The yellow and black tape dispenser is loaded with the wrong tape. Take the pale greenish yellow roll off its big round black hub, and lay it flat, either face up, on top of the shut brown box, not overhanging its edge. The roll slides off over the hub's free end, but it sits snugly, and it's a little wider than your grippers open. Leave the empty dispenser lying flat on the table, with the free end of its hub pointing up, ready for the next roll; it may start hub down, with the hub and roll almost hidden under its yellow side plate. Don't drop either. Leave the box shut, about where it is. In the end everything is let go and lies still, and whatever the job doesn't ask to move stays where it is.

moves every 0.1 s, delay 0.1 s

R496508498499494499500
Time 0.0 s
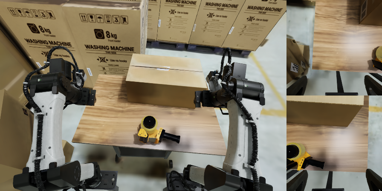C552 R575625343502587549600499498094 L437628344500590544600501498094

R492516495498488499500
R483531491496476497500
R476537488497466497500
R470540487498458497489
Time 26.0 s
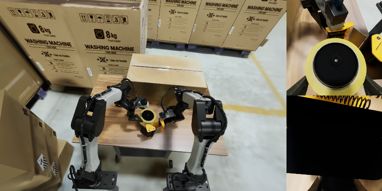C552 R551699356477597491470502595036 L506680356575564483484492402089

R500497500 L507505497498499503514
R499498499 L508505495497500503500
R498498498 L508505495497500503500
R499499498 L506505495498500503500
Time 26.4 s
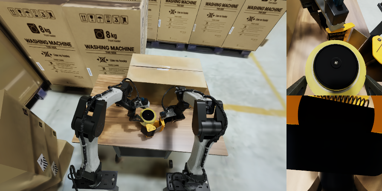C552 R551698357476597491470501595036 L508680356575564484485493401093

R499499498 L506505495498500503500
R498499498 L506505496498500503500
R498500499 L506504496
R498500499 L506504496
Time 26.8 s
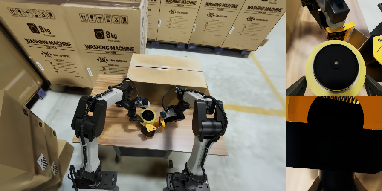C552 R551698357476597491470501595036 L508681356575565484486492401093

R498500499 L506504496
R498500499 L505503496
R498500499 L505503497
R498500499 L505502497
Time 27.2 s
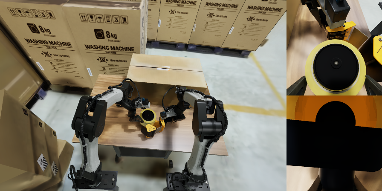C552 R551698357476597491470501595036 L508681356574565484486492401093

R498500499 L505502497
R498500499 L505502497
R498500499 L505502497499501500460
R498500499 L505502497499501500460
R497500499 L505502497499501500460
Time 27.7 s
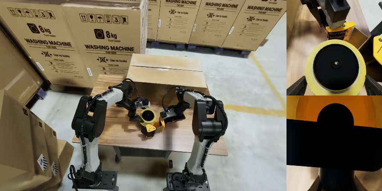C552 R551698357476597491470501595036 L508681356574566484486492401093

R498500499 L505502497499501500460
R498500499 L505502497499501500460
R498500499 L505502497
R498500499 L505502497
R498500499 L505502497
R498500499 L505502497
R498500499 L505502497
R498500499 L505502497
R498500499 L505502497
R498500500 L505502497
R498500499500500501509 L502504499500501500490
R499500498 L499505501502501500490
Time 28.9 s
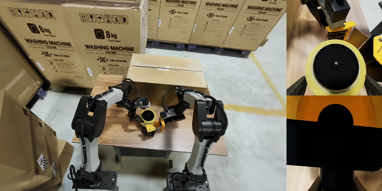C552 R551698357476597491470501595036 L508681356574566484486492401093

R499500498500500501514 L498509501
L498512501503501499490
R506502500501500495500 L496511502503501499514
R515507500501499490494 L494514503503502499500
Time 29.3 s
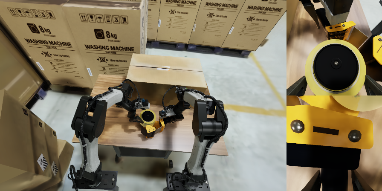C552 R547696356466594491470499595048 L507682355574566484486493401093

R518509500501499488493 L493515504502502499500
R518509500500500488500 L493516504
R518509501501499489500 L490521505502501499500
R517509501501500489500 L488526505502501499500
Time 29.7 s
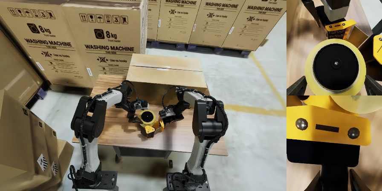C552 R547696356466594490470499595042 L506684355574566485484495401094

R515508501501500491494 L487530505502501499500
R512507500501500492494 L487533504
R510506500501500494500 L486532504
R507504501500500496463 L487531503499500502500
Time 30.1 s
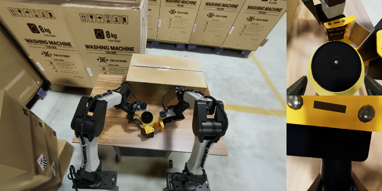C552 R550697356472596491470500595037 L506687355576564486482500402094

R503501500500500498463 L487529502
R502501500500500499465 L488529502
R501501500500500500465 L488530502498500502500
R501501500500500500465 L488528501497500503500
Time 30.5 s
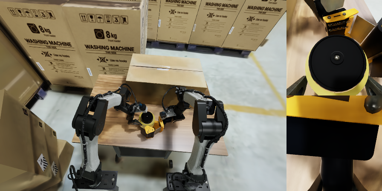C552 R550698356474596491469500595036 L506690356576564487481502402094

L488528501497499503500
L487527500497499503500
L488526500497499503500
L488524500497499503500
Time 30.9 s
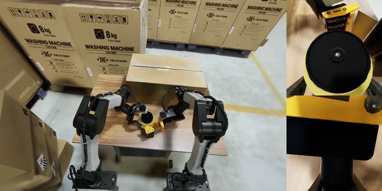C552 R550698356474596491469500595036 L505692356576564487481503402094

L488522500496499503500
L488522500496499503500
L488521500496499503500
L488521500496499503500
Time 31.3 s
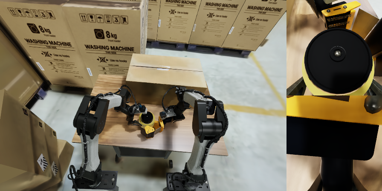C552 R550698356474596491469500595036 L505693356576564487481503402094

L490517500497499503500
L494510499
L497505499
L498503499
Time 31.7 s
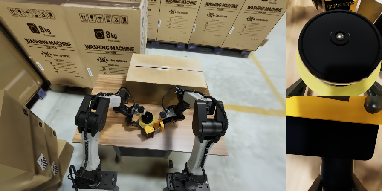C552 R550698356474596491469500595036 L503697356576564486482500402094

L498503499
L498503499
L498502499
hold
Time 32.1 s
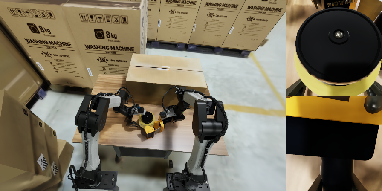C552 R550698356474596491469500595036 L503698356575565486482500402094

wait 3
L501500499
L503500499
L506500498
L509499499
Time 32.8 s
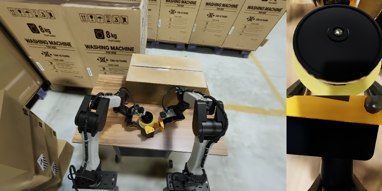C552 R550698356474596491469500595036 L502698356574565486482500402094

L507499500
L510498500
L512499499
L512498499
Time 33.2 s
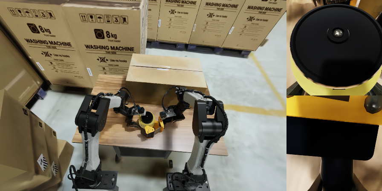C552 R550698356474596491469500595036 L503698356574565486482500402094

L511497500
L509497501
L507497502
L506497502
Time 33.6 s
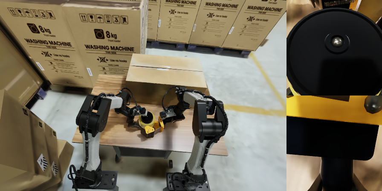C552 R550698356474596491469500595036 L505699355574565486482499402094

L506497501
L506497501
L506497501
L505497501
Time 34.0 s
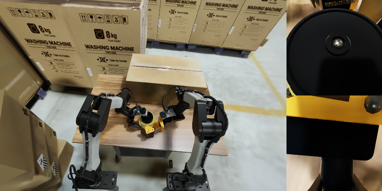C552 R550698356474596491469500595036 L505699355574565486482499402094

L503497501
L501497501
L501497501
L500497500
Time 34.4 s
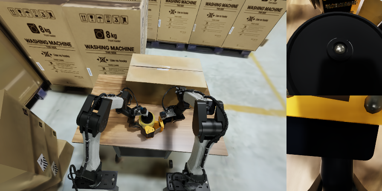C552 R550698356474596491469500595036 L506699355574565486482499402094

L500497500
L500497500
L500497500
L501497501
L501497501
L501497501
L500497501
L501497501
L501498501
L500498501
L500498501
L500498501
L500498501
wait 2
L500498501500500499460
L500499501500500499460
L500499501500500499460
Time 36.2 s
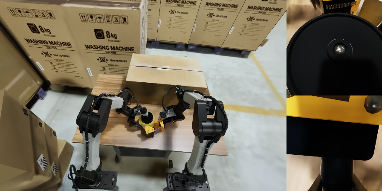C552 R550698356474596491469500595036 L506698355574565486482499402093

L500499501500500499460
L500499501500500499460
L500499501
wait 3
L502496501
L503493501501501497490
L504490502501501496490
L504489502502501496490
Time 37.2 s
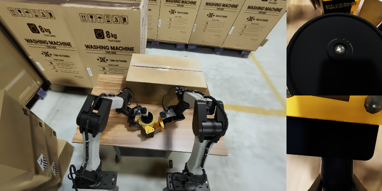C552 R550698356474596491469500595036 L506698355574565486482499402093

L505486502502501495490
L506483503502501495490
L506480503502501494490
L507478503503501493490
L508477503503501492490
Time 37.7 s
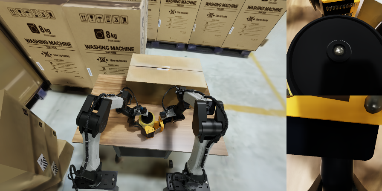C552 R550698356474596491469500595036 L506698355575565486482500402093

L507476503502501493490
L507474502502500494490
L506473502502500495490
L506472502502500495490
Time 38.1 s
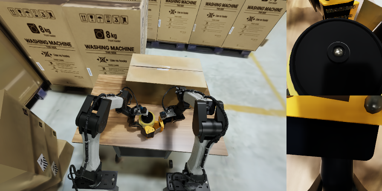C552 R550698356473596492469500595036 L506697355575565487482500402093

L506471501502501495490
L506470501501501495490
L506468501501501496490
L506466501501501495490
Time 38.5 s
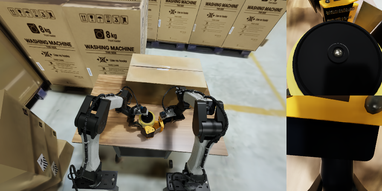C552 R550698356473596492469499595036 L506696355574566487483500401092

R502500498 L506464501501501495490
R502500498 L500500500500500500490
R502500498 L500500500
R502500498
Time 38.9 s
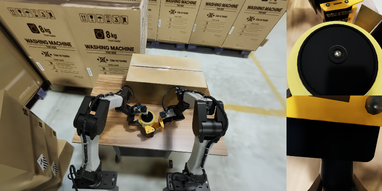C552 R550698357472596492469499595036 L505694355573567488483500401091

R502500498
R502499498 L505497498500501497490
R501499498 L509495496500501495490
R501499498 L512490495499501492490
R501500498 L515486493499502490490
R501500498 L514482492498502491490
R501499498 L513478492498502491490
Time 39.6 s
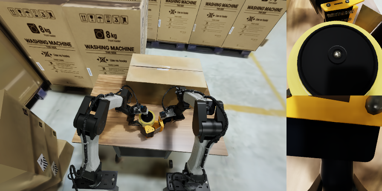C552 R550698357473596492470499595036 L506694356573567488483501401091

R501499498 L513474492498502491490
R501499498 L513470493499502491490
R501500498 L513466494499502491490
R501499498 L513465494499502491490
L512469494499503491490
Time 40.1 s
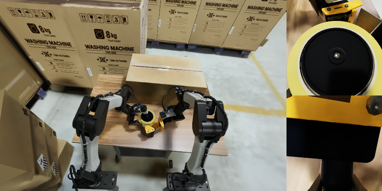C552 R550698357473596492469499595036 L506692356574567489484501401091

L512472495499503492490
L512475495500503492490
L511477495500503493490
L511478495500503493490
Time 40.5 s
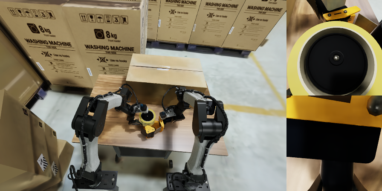C552 R550698356474596492469500595036 L506690355574566489484501401090

L511478496500503493490
L511480496500503493490
R498499499 L510483497500502494490
R497499500 L509487498501502494490
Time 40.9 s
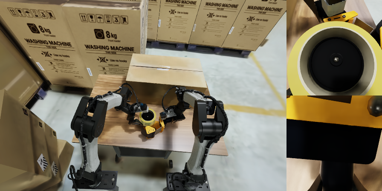C552 R551698356475596491468501595036 L507688355575565487484500401090

R496500502 L508488500501502494490
R496500504 L508488501502502494490
R496500505 L507489502502502495490
R497500505 L507489502503502495490
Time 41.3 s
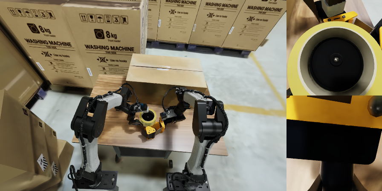C552 R551698355475596490468502595036 L507688354575565486484498401090

R498500505 L507490502503502495490
R498500505 L506491501502501495490
R498500505 L506491501502501495490
R498500505 L505492501502501495490
R498500505 L505492501502501495490
R498500505 L505493501502501495490
R498500505 L505493501502501495490
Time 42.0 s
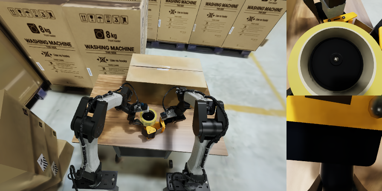C552 R551698355475596490468502595036 L507687354575565486484498401090

R498500505 L505494501502502495490
R498500504 L504495501501502495490
R498500504 L504495501501502495490
R497500504 L504496501501502495490
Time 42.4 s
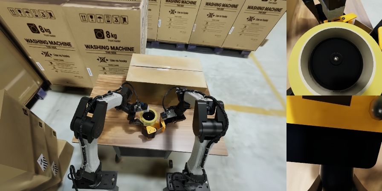C552 R551698355475596490468502595036 L507686354575564487484499401090

R497500504 L504496501501502496490
R497500504 L504497500501501496490
R497500504 L503497500501501496490
R497500503 L503497499500501496490
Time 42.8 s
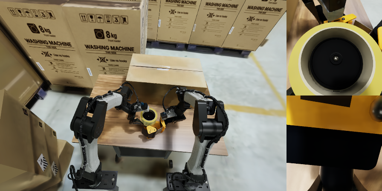C552 R552698356475596490468501595036 L508686354576564487484499401090

R497500502 L503497499500501496490
R497500502 L503497498500501496490
R497500502 L503497498500501496490
R496500501 L503497498499501497490
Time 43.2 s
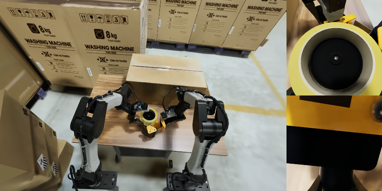C552 R552698356475597491468501595036 L508686355576564487484500401090

R496500501 L503497498499501497490
R496500500 L503497497499501497490
R496500500 L502498498497501497490
R496500500 L502498498496500497490
R496500500 L502496498495499498490
R496500500 L502496498493499498490
R496500500 L502493498493499498490
R496500500 L502491498492498498490
R496500500 L502488498492498498490
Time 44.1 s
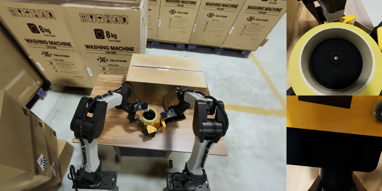C552 R552698356475597492468500595036 L508685355576564488483501401090

R497500499 L502486498492498498490
R497500499 L502483498492498498490
R497500499 L502482497492498498490
R497500499 L502484497493498498490
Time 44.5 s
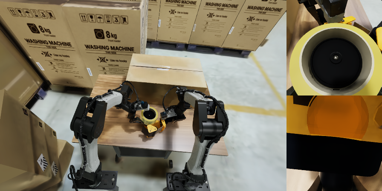C552 R551698356475596492469500595036 L508683355576564487483500401089

R498500499 L502487496493498498490
R498500499 L502488496493498498490
R498500499 L501489496493498498490
R498500499 L501489496493498498490
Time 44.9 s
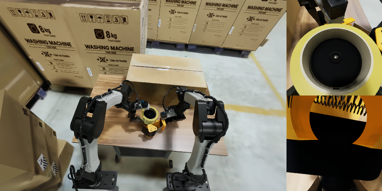C552 R551698357474596492469500595036 L508682356576564487483500401089

R498500499 L501491496493498498490
R498500499 L501493495494498498490
L501495495494498498490
L501496495494498498490
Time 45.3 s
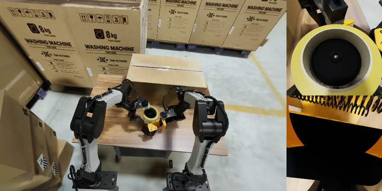C552 R551698356474596492469500595036 L508681356576564486483499401089

L501496496495498498490
L501496496495498498490
L502497497496499498490
L502498497496499498490
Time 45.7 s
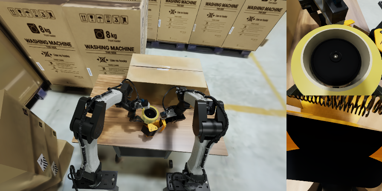C552 R551698356474596491469501595036 L508680355576563486484497401089

R500500502 L500503497497500499490
R500500502 L500503497497500499490
R500500502 L500503497497500499490
R500500502 L501503497496500499490
R500500502 L501503498496500499490
R500500502 L501503498495499499490
R500500502 L502503499495499499490
R499500502 L501504498494499500490
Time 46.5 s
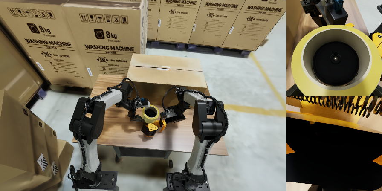C552 R551698356475596491470502595036 L509678355577562486485497401088

R499500502 L501505499494499501490
R498500502 L500507498494499501490
R498500502 L500509498494499502490
R497500502 L499511497494499503490
